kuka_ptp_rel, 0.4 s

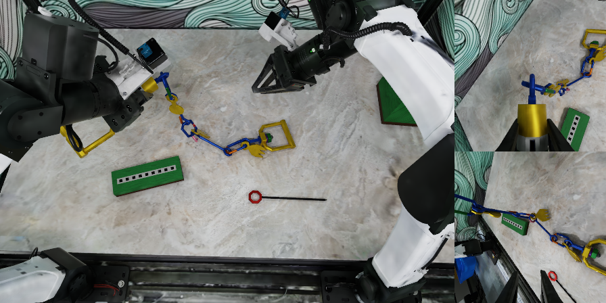R joints 17 111 107 -73 -44 -3, 362 -72 223, -4 72 -70, 42 -62 -67, 22. L joints -27 72 74 -47 -2 31, 316 151 274, 64 -30 -70, -70 -60 -39, 28. Camera -2 -18 698, 42 3 -91, 2 -100 -2

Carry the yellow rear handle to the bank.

R: PTP_REL {A1 1.85, A2 -0.31, A3 -3.01, A4 1.12, A5 8.22, A6 14.96}
R: GRIP(22.1)
L: PTP_REL {A1 9.30, A2 6.91, A3 5.01, A4 -8.55, A5 16.44, A6 5.91}
L: GRIP(0.0)
